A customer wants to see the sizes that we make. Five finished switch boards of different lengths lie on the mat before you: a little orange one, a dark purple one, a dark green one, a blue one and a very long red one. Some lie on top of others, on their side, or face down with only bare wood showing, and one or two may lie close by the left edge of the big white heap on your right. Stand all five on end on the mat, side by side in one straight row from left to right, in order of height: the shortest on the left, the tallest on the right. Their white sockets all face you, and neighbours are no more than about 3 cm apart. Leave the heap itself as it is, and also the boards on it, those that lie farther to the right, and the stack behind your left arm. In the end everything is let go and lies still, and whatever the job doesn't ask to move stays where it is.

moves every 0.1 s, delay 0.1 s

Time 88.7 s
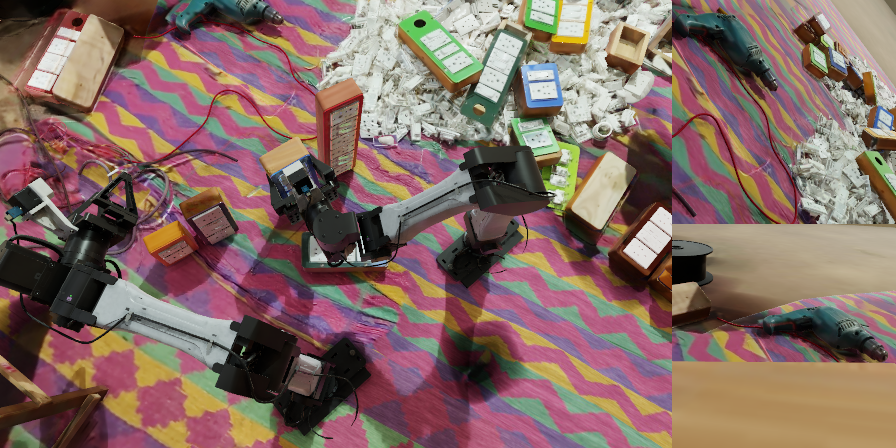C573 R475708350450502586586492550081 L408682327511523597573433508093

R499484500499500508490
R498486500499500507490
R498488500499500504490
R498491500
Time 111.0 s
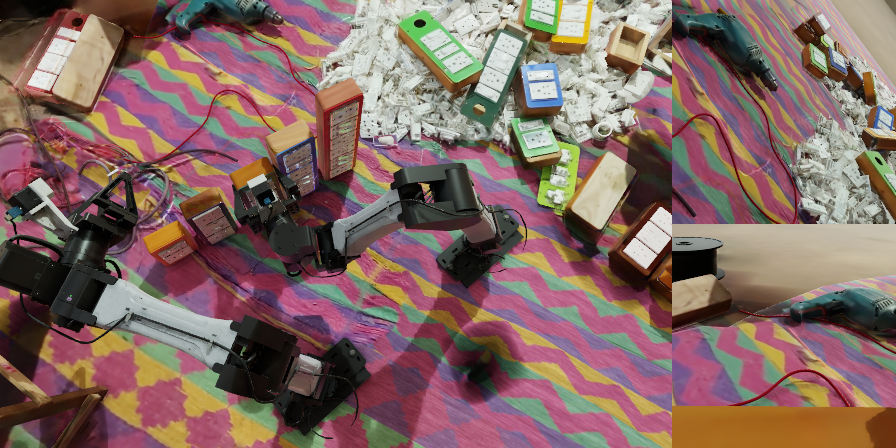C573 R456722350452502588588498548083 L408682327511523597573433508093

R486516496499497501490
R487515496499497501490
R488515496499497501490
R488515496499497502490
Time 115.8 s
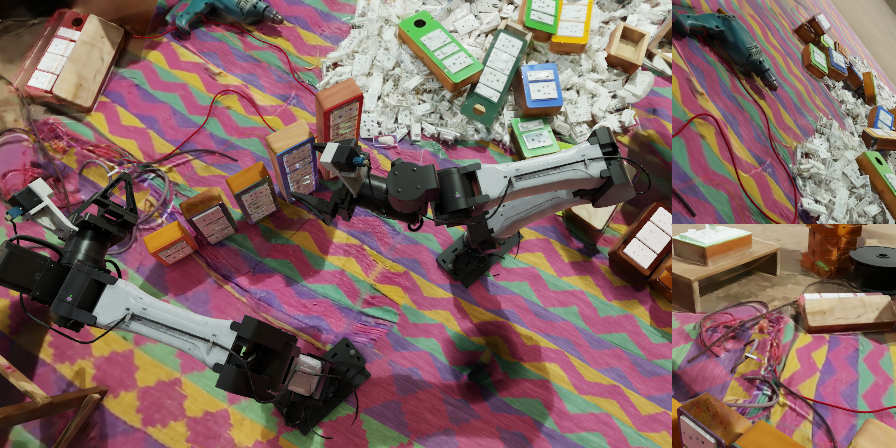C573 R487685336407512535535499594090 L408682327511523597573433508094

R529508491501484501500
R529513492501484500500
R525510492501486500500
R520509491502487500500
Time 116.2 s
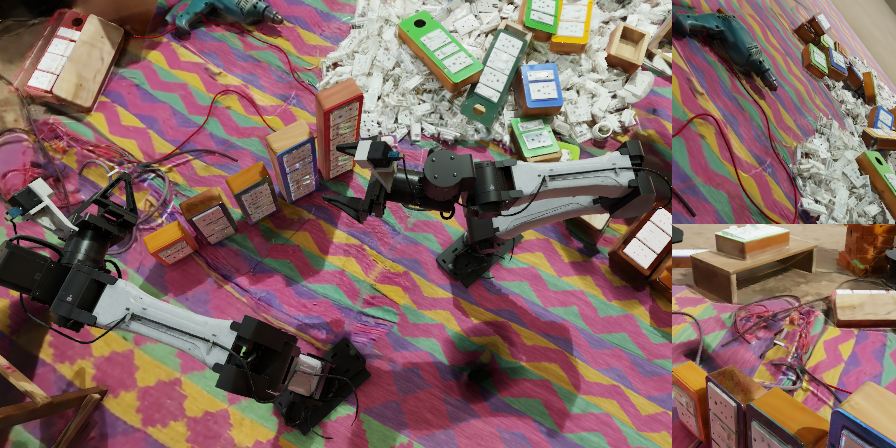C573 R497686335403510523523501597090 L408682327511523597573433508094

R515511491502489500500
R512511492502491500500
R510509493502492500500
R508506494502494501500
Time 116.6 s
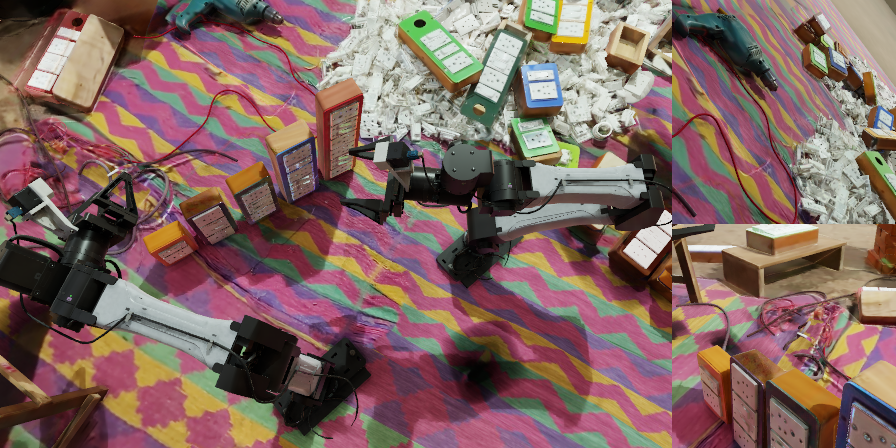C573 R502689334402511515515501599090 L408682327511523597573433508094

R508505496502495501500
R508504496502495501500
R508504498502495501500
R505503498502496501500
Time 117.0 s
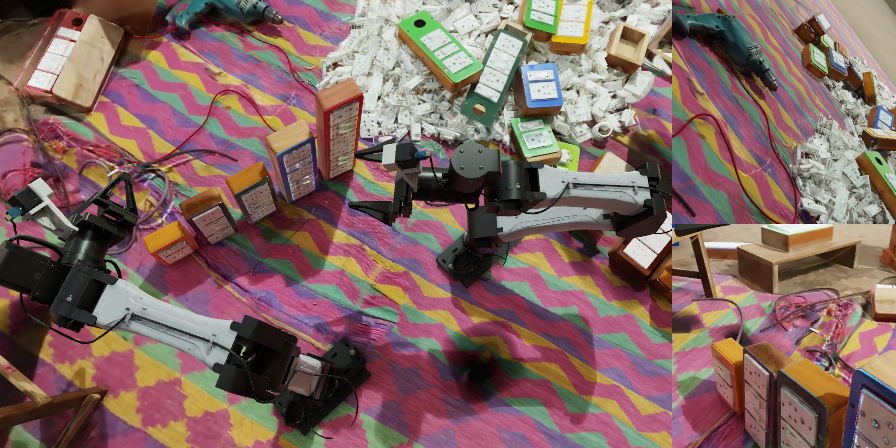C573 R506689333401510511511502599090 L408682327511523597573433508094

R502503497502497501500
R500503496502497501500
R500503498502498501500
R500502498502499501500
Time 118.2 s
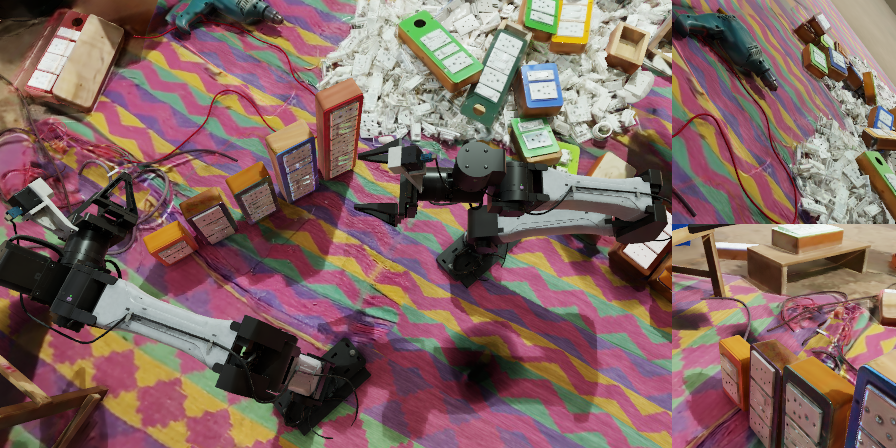C573 R506690332401509508508499600090 L408682327511523597573433508094

hold
hold
hold
hold
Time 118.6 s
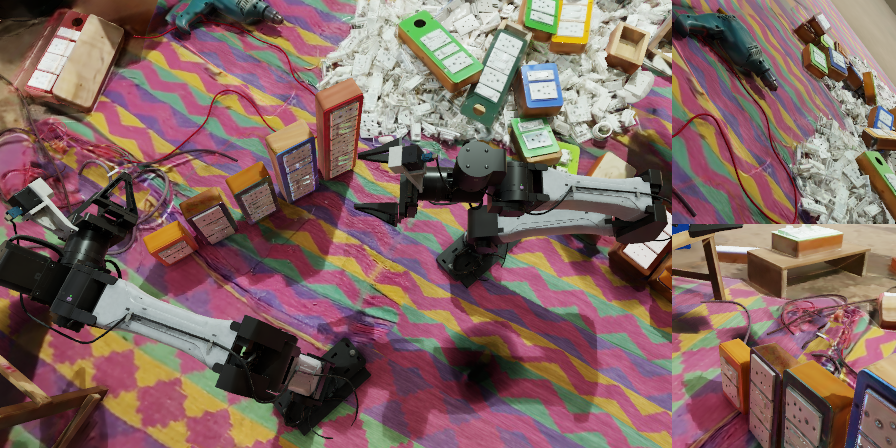C573 R506689332401509508508499600090 L408682327511523597573433508094

hold
hold
hold
hold
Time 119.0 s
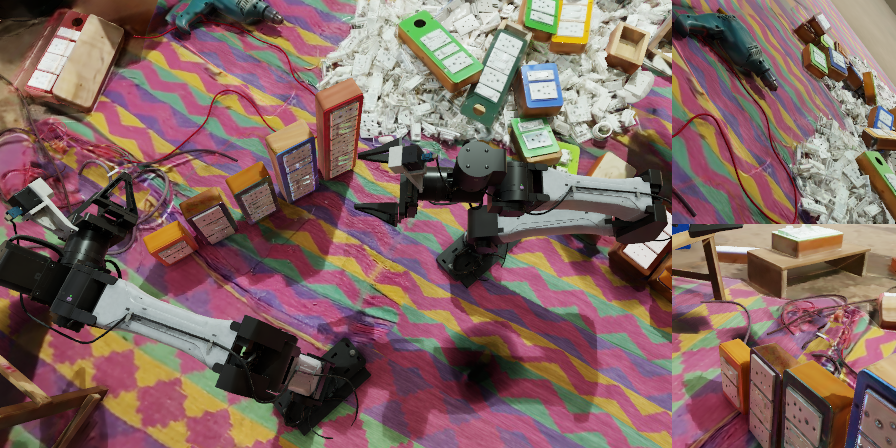C573 R506689332401508508508499600090 L408682327511523597573433508094

hold
hold
hold
hold
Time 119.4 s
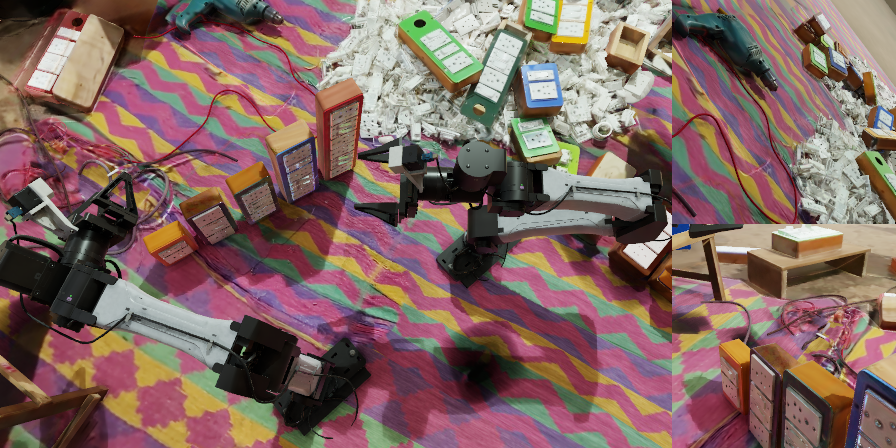C573 R506689332401508508508499600090 L408682327511523597573433508094

hold
hold
hold
hold
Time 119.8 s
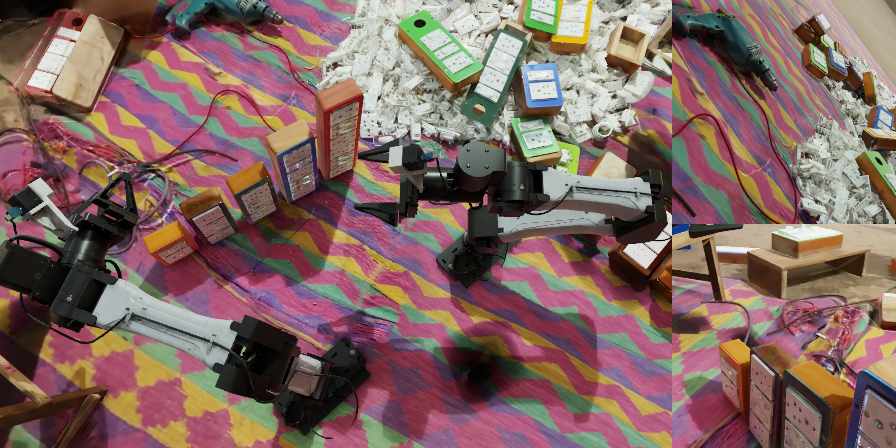C573 R506689332401508508508499600090 L408682327511523597573433508094

done
